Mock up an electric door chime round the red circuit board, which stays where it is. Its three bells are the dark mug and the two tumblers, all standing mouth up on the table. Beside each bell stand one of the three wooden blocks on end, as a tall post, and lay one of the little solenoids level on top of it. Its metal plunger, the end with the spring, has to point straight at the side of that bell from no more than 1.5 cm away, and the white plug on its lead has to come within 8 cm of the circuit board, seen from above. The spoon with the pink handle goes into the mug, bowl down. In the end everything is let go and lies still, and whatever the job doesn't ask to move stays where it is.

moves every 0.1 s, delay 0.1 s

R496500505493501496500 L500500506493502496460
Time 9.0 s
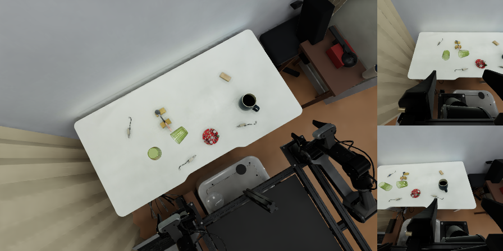C582 R611728285461565565587503549100 L480734201461565566585498552100

R493499510486501492500 L500500512486505493460
R486497519481503491500 L499499519482507490460
R481494525480505492500 L499496525481508490478
R476493532483507495500 L499495531483508491491
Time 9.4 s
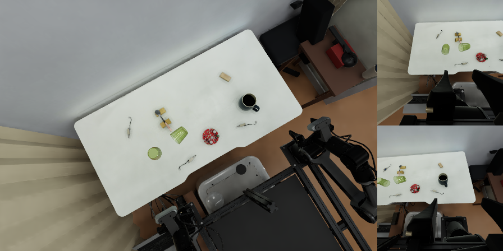C582 R608729288469578554588503547100 L480735203469578555587500549050

R473492536486508497500 L498494535486507492500
R473493536489509500500 L498494536488505493500
R472495536491509502500 L496494539491503495500
R471496537493510503500 L495494543492502496500
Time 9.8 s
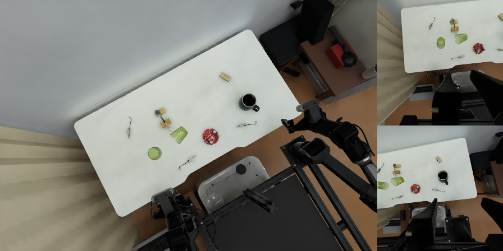C582 R601729299477588541592506538100 L480733213482589541591499542045

R470496538494510504500 L495494546493502496500
R479497527496507503500 L496495534496501497500
R480505525495507502500 L496496534498500498500
R479514526493509501500 L497497538499500498500
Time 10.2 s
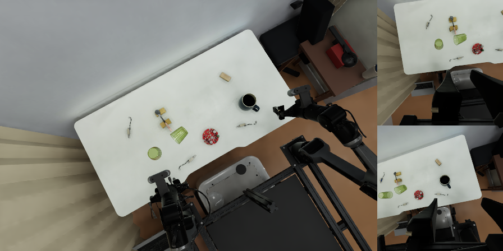C582 R595729309479591537595510528100 L478732225486593533592499540045

R476519530492511501500 L496496545499500497500
R482513523495508501500 L497497534
R484519519494507501500 L498498535500499498500
R484526518493508500500 L498499539
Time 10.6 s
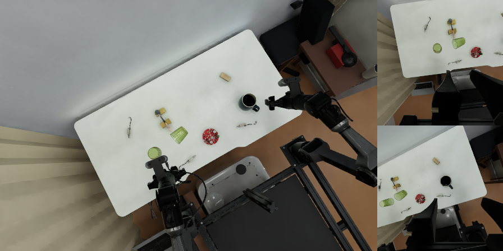C582 R590736316484594530598512517100 L476732236488595530592499540045

R483534520491510499500 L498499546501498498500
R487524515494508500500 L498499534
R488525513494508500500 L498506532500498498500
R487530513493509500500 L498513535499498498500
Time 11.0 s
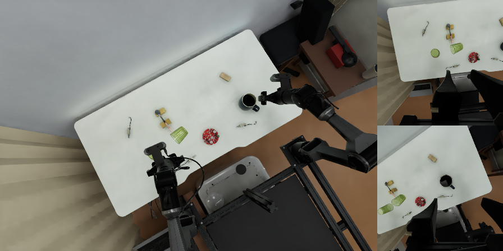C582 R587746321488597522599511507100 L475732247490595529591497542045

R486537515492511499500 L498518541498497497500
R489527512495508499500 L499513531499498498500
R490527511495508499500 L499517527498498498500
R489532511495509499500 L499522528497497498500
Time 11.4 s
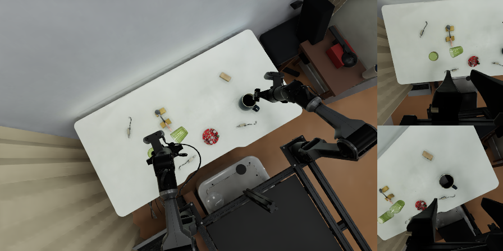C582 R585757324492599515600509496100 L474738257491596525590497544045

R488539512493511499500 L499529532495497497500
R491528509495508500500 L500521524497498498500
R491528510496508500500 L500523522497497498500
R490532511496510499500 L500527523497497498500
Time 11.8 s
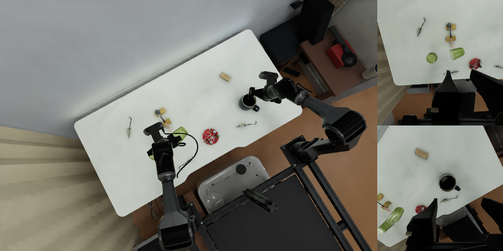C582 R584767326496599509599506486100 L473746264492598519589498546045

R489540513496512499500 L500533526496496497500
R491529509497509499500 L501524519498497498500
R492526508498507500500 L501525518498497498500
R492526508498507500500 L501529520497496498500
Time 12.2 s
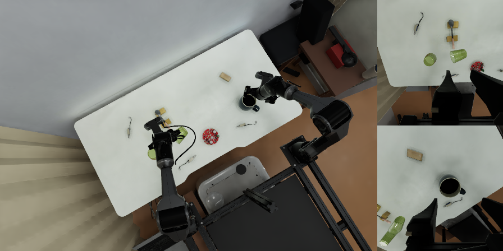C582 R583779328498600504597503475100 L473756270494599513587499550045

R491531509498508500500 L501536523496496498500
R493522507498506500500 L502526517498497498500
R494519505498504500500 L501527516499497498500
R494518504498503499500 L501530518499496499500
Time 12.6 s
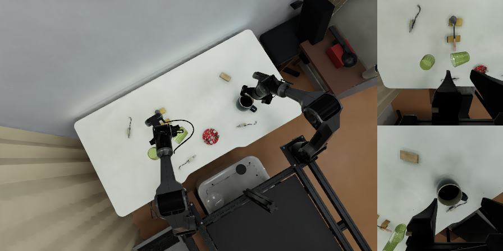C582 R581787330500600502595501468100 L472766274495600508585500553045

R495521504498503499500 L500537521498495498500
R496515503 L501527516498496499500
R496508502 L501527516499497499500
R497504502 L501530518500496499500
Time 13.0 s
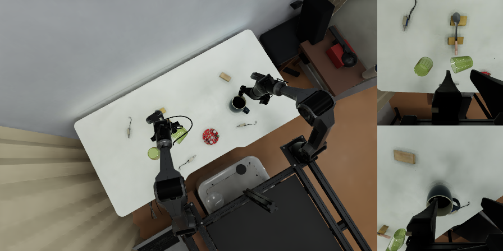C582 R581792331501600499594499466100 L472776278496600505583501556045

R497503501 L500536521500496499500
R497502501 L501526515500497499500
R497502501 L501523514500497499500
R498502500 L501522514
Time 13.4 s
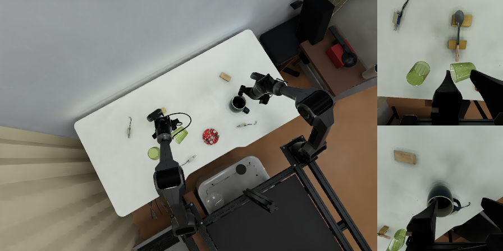C582 R581792331501600499594499465100 L472786283496600503581501558045

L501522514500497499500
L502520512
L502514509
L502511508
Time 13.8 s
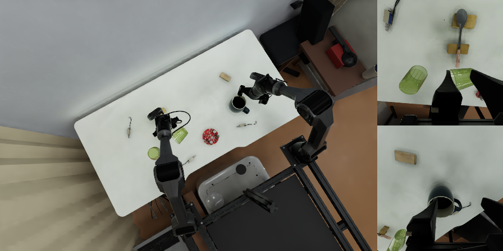C582 R580793331500600500594499465100 L471793286497600501580502560045

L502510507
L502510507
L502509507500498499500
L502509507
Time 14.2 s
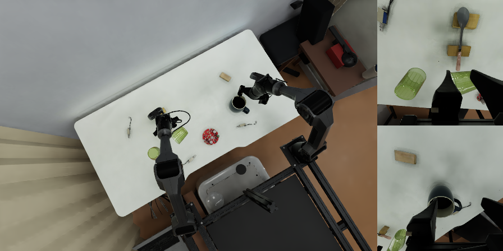C582 R580793331500600500594499465100 L471797287497600501580502560045

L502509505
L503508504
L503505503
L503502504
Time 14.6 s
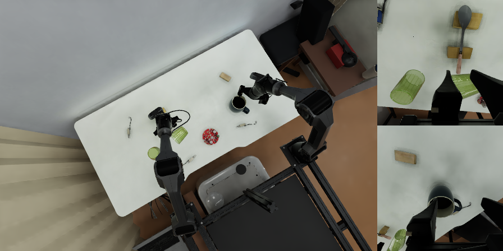C582 R580793331500600500594499465100 L471800287497600500579502561045

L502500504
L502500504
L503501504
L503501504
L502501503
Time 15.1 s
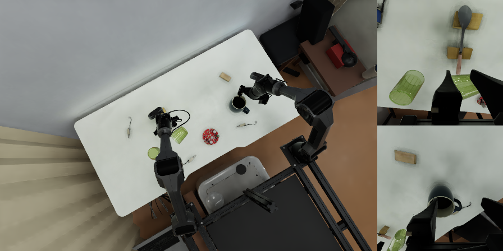C582 R580793331500600500594499465100 L471800288497600501579502561045

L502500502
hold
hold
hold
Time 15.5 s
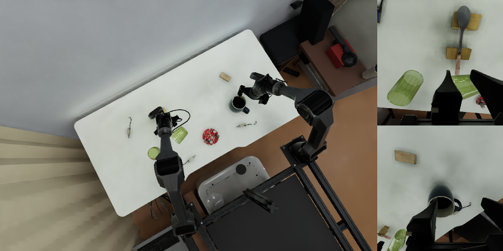C582 R580793331500600500594499465100 L472800288498600501579501562045

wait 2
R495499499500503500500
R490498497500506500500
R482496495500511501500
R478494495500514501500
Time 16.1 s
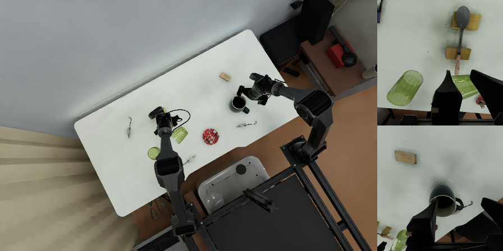C582 R579793330500600500593500463100 L472800289498600501579501562045

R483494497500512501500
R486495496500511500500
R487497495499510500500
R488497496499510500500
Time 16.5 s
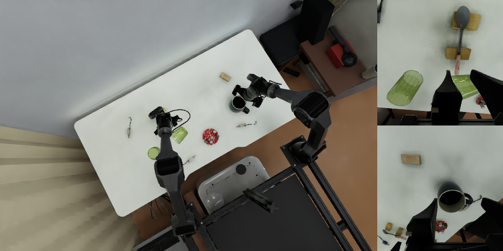C582 R572791329498600502586502450100 L472800289498600501579501562045

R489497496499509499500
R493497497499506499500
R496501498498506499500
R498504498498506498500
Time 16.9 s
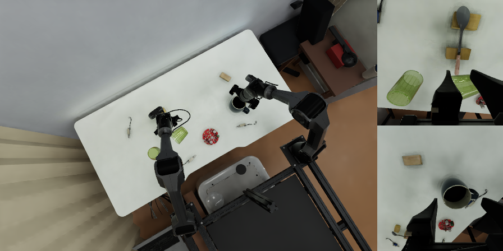C582 R569791328498600502581503442100 L472800289498600501579501562045

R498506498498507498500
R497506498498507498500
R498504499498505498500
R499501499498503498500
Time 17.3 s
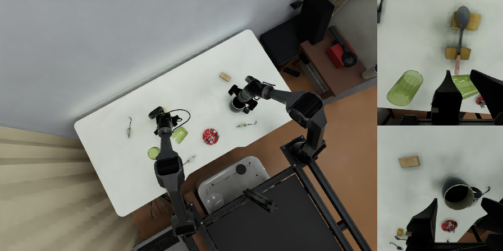C582 R568793327499600500577501436100 L472800289498600501579501562045

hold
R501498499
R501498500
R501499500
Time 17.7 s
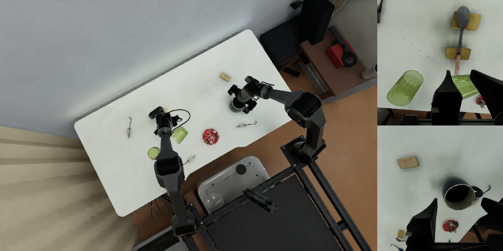C582 R568794327500600500576500435100 L472800289498600501579501562045

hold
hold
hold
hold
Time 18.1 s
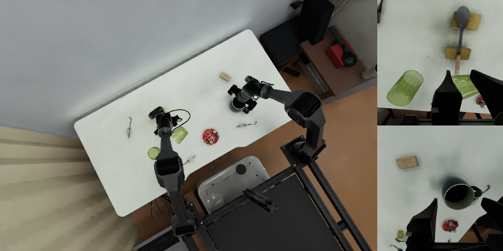C582 R568793327500600499576499435100 L472800289498600501579501562045

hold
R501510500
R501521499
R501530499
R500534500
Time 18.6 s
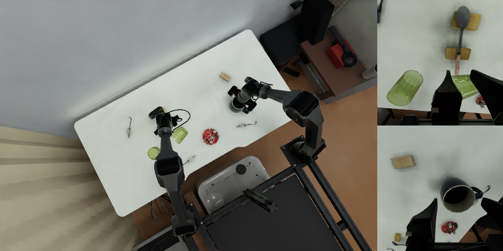C582 R569797326502600498576497435100 L472800289498600501579501562045

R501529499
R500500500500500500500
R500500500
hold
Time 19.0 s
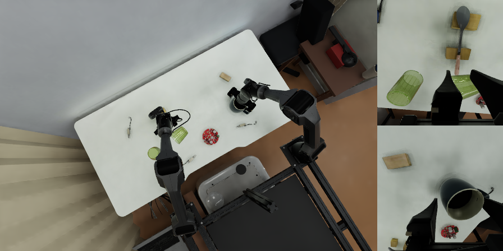C582 R569800326502600497575496434100 L472800289498600501579501562045

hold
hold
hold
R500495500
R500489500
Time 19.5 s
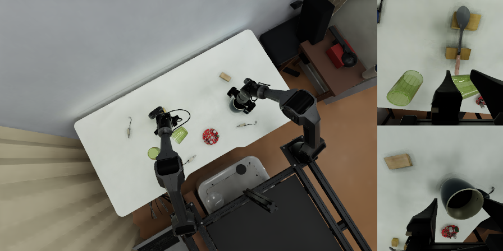C582 R569800326502600497575496434100 L472800289498600501579501562045

R500478500
R501468499
R501465499
R500466500
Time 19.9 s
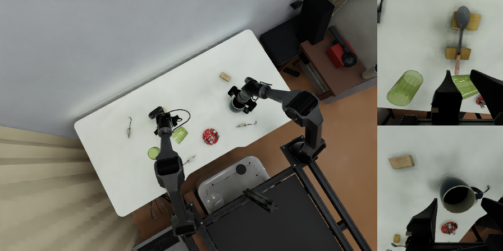C582 R569795326502600497575496434100 L472800289498600501579501562045

R499476501
R499485502
R499491502
R499493502
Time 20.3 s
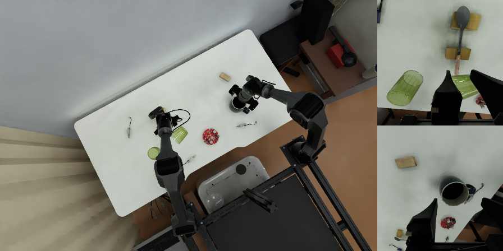C582 R569790325503600496575496434100 L472800289498600501579501562045

R499493502
R499493502
R499494502
R500496501
